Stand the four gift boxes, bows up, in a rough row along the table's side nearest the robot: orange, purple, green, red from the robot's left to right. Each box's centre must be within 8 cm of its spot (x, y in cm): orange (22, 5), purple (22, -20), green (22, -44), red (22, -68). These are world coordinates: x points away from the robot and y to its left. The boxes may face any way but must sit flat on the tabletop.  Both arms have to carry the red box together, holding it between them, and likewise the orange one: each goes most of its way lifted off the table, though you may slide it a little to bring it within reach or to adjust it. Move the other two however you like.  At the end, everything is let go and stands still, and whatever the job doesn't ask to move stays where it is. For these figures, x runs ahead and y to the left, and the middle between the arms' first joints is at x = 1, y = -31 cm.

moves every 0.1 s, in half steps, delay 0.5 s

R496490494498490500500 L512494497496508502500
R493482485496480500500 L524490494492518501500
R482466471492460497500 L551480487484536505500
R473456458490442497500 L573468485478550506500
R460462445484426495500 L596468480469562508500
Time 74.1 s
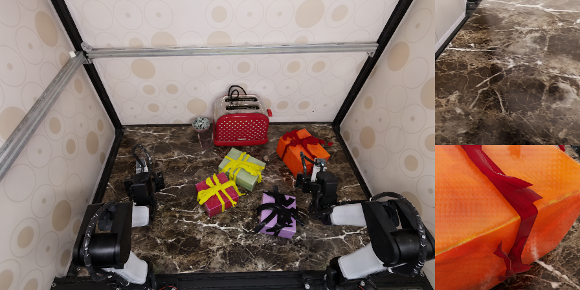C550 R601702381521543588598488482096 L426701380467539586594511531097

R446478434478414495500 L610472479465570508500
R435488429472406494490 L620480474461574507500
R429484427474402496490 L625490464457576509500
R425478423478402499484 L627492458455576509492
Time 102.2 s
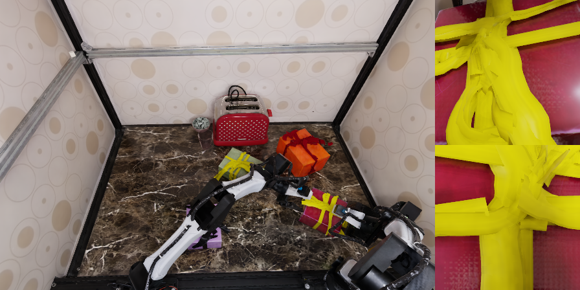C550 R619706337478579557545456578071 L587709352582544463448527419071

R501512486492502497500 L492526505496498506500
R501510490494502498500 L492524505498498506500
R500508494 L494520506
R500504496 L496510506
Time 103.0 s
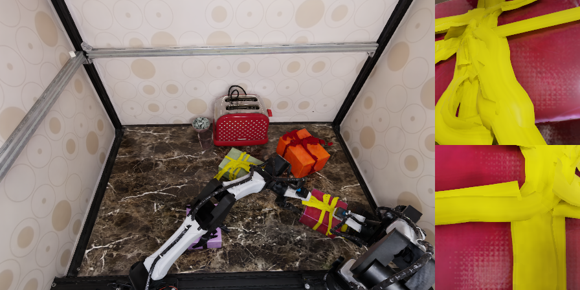C550 R619710332477583551549464579071 L586712352581544461447525419071

R502498502
hold
hold
hold
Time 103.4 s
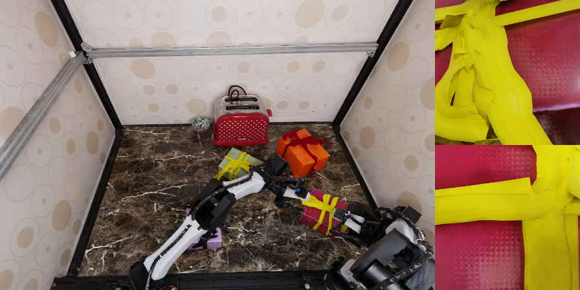C550 R619710332477583550549465580071 L585713352580545461447524419071

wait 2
R500480500 L496490504
R502462500500500502500 L492482505502498500500
R502422506500498504500 L473464516508496503500
R499386512498498506500 L454444527512494505500
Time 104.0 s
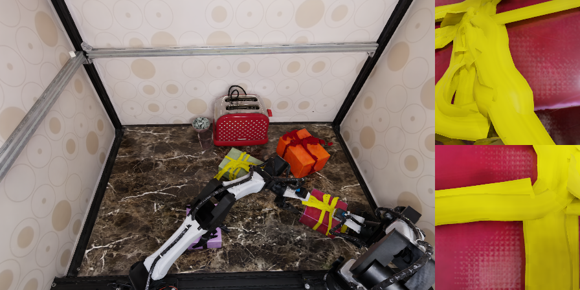C550 R619710332477583551549465580071 L585713352580545461447524419070

R477376518497498510500 L427420543517492509500
R448384521493498516500 L414388558524492508500
R414412526489500521500 L395376567530492508500
R399430535486504523500 L379388568531492512500
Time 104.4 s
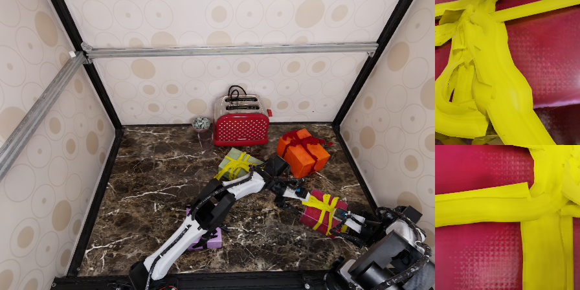C550 R619708332477583551549465580071 L585714352580546462447524418070

R387454546484508523500 L363412567531492516500
R384468558485512519500 L353430570531492520500
R383484572487516517500 L347444570531492522500
R384490588493520514500 L345448570531492522500
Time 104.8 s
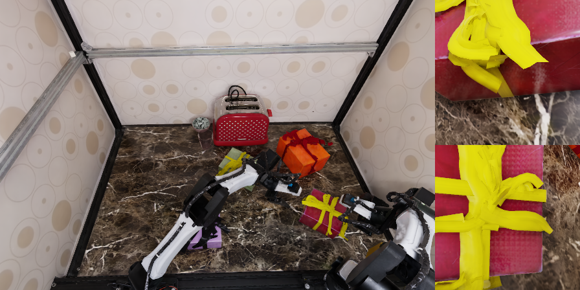C550 R617689337476582552546463580071 L574709359578554468449525417070

R385500604497524512500 L345452568529494522500
R382504616499524512500 L347454568529496520500
R379504624503524510500 L351458568527496520500
R375500632509522511500 L357456572529498516500
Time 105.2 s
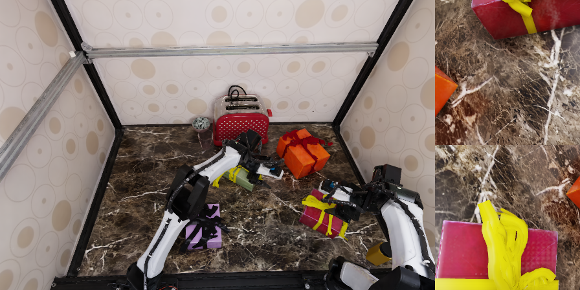C550 R595683343463583542543475587071 L554698374576563482453533418070

R379496628513520511500 L371456569527500514500
R383492624513518511500 L381468564523500512500
R411486604513516511500 L411486544513502511500
R430480585513514509500 L436510526505504508500
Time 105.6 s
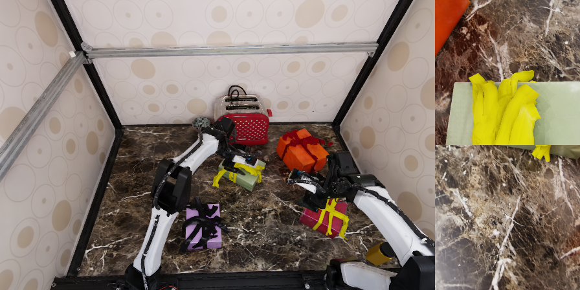C550 R573688352459585534544486589071 L528696388568573495454537419070

R462478560514512507500 L468520504497504508500
R477478543514508505500 L489514491496504504500
R488482533512506505500 L501500490
R488484529510504503500 L503494492
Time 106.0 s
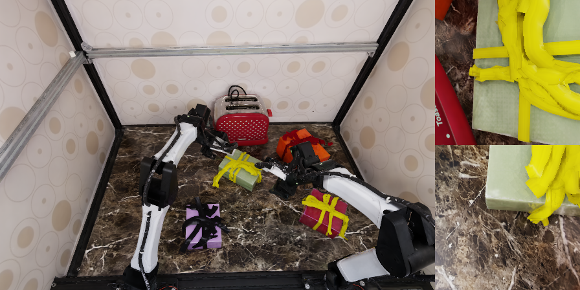C550 R552693368458585533548489587071 L505689404563577511455548425070

R488484525510502503500 L503494492
R488484525510502503500 L505494492
R489486521508500503500 L505494492
R491490515506500502500 L502492496
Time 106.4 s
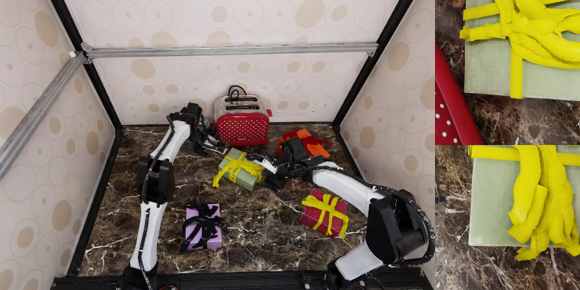C550 R549692372458583537552489585071 L500692405561579510453546425070

R495494510 L502492498
L502492498
L502494500
L500494500
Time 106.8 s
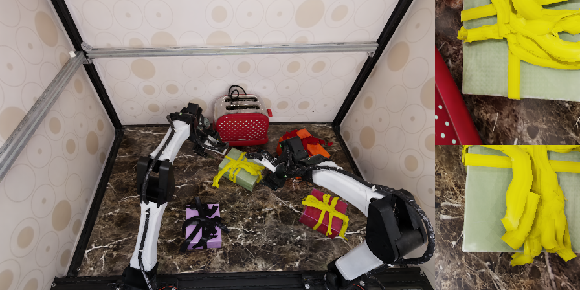C550 R548691374458582539553487584071 L500692405561579509452545425070

L502494500
L502494500
L502494500
L500494500
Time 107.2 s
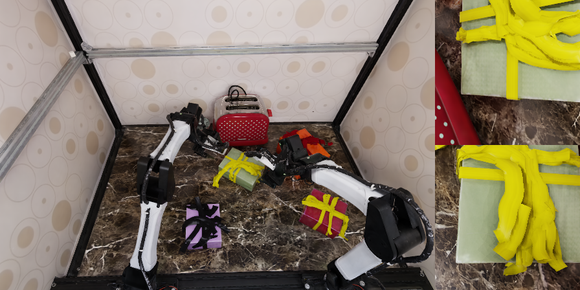C550 R547690376457581541553486584071 L500692404561579508452545425070

L500494500
L502494500
L502494500
L502494500
L502496500
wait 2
R506524504 L506520506
R511548511 L509544515
R517578519 L516576523
R519602519498500500500 L520610527498502502500
R513602521 L527634520494502502500
R502588524 L527640512492500503500
R488558527508498505500 L528612502494500502500
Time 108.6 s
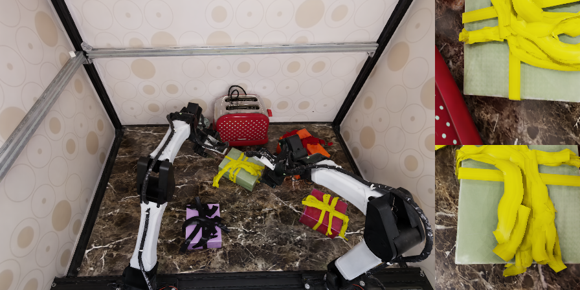C550 R547691377457581541553486584071 L500692405561578510452547425070

R482538527508498505500 L528580500
R476516522508498505500 L528554494
R472502522508498505500 L529544486496498500500
R471484520510496507500 L525528484494500500500
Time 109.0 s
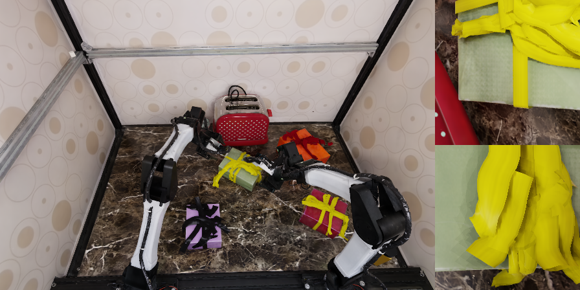C550 R550706379460583538554488583071 L503701408562578510451548427070

R468470524513496509500 L527514480492502497500
R471452520513496511500 L526492478492502497500
R473434520513496511500 L526474478492504497500
R475420516511496509500 L523458482494502500500
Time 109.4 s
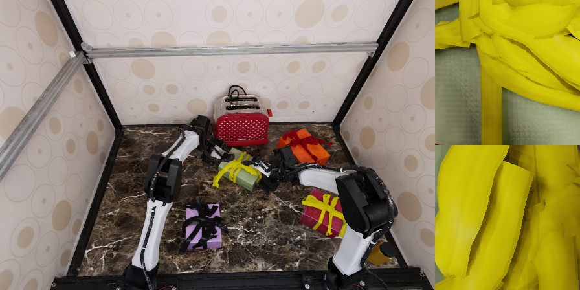C550 R548713382459582539554487583071 L508711407562578508451547427070

R479412515511496509500 L521446483
R479418509511496509500 L519462483494502500500
R482430505511496509500 L517476481494502500500
R482446505511496509500 L517490479492502499500
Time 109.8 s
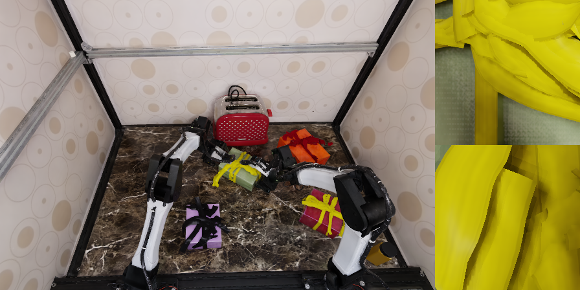C550 R548713383460583539554487583071 L508711407562578509452547426070

R480454507511496509500 L517498479492502499500
R479456509511496509500 L517498483494502500500
R479456511511496511500 L517498485
R481454511513496511500 L519498487
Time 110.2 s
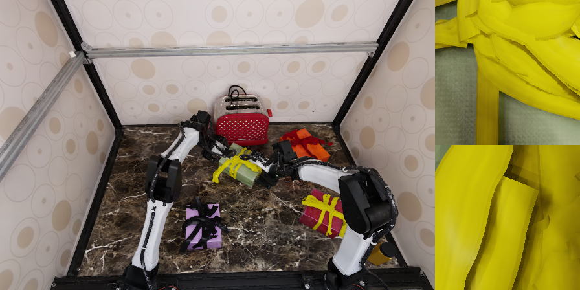C550 R547708384461583539554487583071 L508704408562578510452548427070

R481456511513496511500 L519498487
R481458511513496511500 L517498487
R481466511511496509500 L515502487
R481476511509496509500 L515502487
